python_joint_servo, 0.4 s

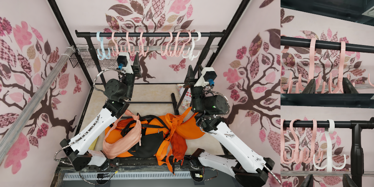R joints 36 61 70 25 31 -20, 296 -195 578, 88 0 48, -1 -100 1, 38. L joints -44 81 92 23 -27 12, 338 89 620, 84 -18 51, -25 -97 8, 39. Camera -116 62 906, 63 -1 -78, -2 -100 0
right.servo_j([0.636, 1.064, 1.214, 0.444, 0.535, -0.355])
right.gripper.move(0.038)
left.servo_j([-0.759, 1.418, 1.601, 0.408, -0.465, 0.207])
left.gripper.move(0.039)

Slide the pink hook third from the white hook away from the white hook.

right.servo_j([0.743, 1.238, 1.389, 0.490, 0.580, -0.353])
right.gripper.move(0.032)
left.servo_j([-0.727, 1.214, 1.361, 0.463, -0.543, 0.325])
left.gripper.move(0.040)
